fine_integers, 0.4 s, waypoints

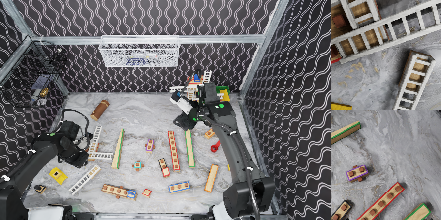R 360 -159 280, 41 56 -72, 81 -58 2, 70. L 236 288 105, 11 -1 -99, -38 -92 -4, 45. Camera -101 -108 914, 62 1 -79, 1 -100 -1
35974,-15895,28000,-23445,-12212,-9595,6964,23568,28831,10462,-30614,6090,-1719,4512

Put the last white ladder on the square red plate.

35975,-15892,28010,-23443,-12204,-9602,6958,18499,28990,9138,-29768,9894,43,4562
